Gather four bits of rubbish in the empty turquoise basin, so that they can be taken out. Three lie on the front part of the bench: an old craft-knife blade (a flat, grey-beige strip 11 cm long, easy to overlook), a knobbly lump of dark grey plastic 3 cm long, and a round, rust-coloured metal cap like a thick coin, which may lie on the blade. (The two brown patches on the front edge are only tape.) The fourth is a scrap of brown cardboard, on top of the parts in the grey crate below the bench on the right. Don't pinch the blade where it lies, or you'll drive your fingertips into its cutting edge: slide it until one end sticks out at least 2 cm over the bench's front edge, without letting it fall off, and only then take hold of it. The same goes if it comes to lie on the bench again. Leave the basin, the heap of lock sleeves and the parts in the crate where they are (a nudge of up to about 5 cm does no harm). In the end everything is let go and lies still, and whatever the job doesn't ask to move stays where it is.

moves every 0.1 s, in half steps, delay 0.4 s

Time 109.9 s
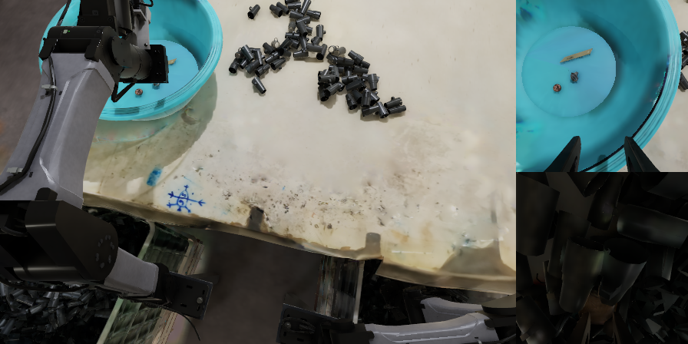C571 R610753229515599506534500406020 L443623354499582558600500501042

R496500501500500500495
R498500500500500500495
hold
hold
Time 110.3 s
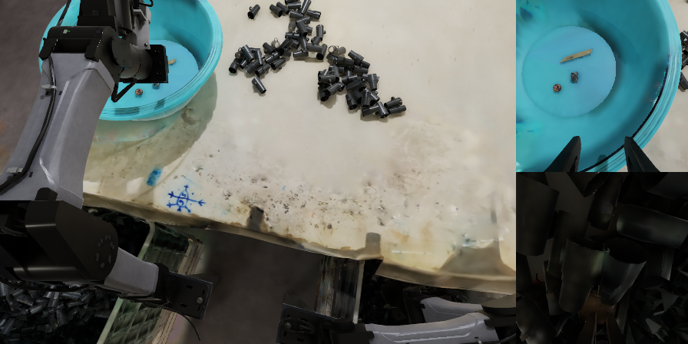C571 R610753229515599505534500406009 L443623354499582558600500501042

hold
hold
R498490499501500498500
R496480499503500495500
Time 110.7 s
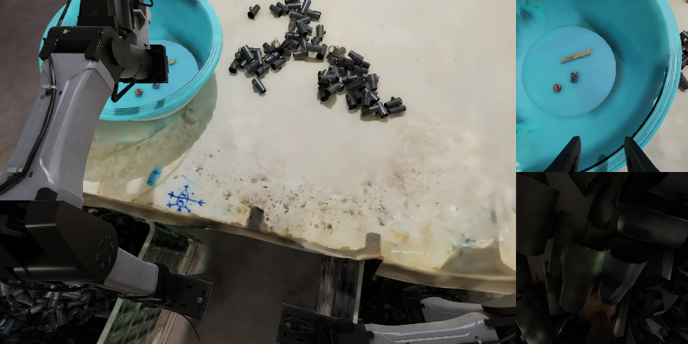C571 R610753229515599505534500406000 L443623354499582558600500501042

R497468497504502493500
R503456497504504491500
R529426493506516484500
R553398489509526477500
R566372482510538473500
R564362474510548473500
R553356473511550479500
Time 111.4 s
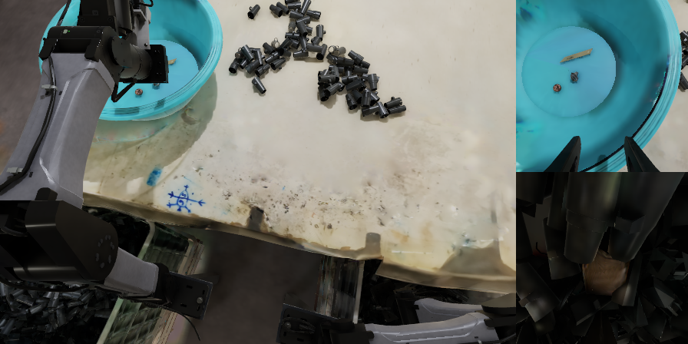C571 R600752227508600504533501406000 L443623354499582558600500501042

R541354474510548483500
R527356477509540487500
R511360479506532492500
R498362484506522499500
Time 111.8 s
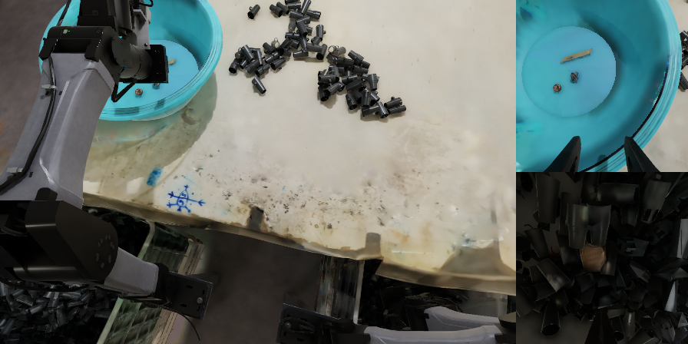C571 R603736225516598505517502402000 L443623354499582558600500501042

R495362489504514501500
R491360490503510503500
R485360489501508506500
R486358491501506506500
